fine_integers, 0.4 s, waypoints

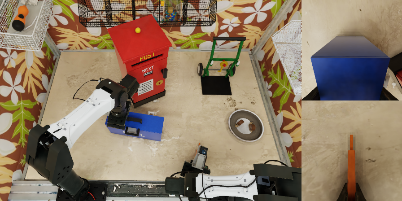R 124 -168 19, 63 -22 -74, -33 -95 1, 9. L 279 151 116, 2 9 -100, 98 -17 0, 72. Camera -5 10 855, 45 2 -89, 1 -100 -2
12351,-16783,1850,27812,-4629,10725,854,27932,15136,11576,-23624,-19835,-1101,7196

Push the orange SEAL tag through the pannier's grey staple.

12170,-14894,6690,28572,-5097,11131,0,27991,15140,11554,-23599,-19896,-1104,3051
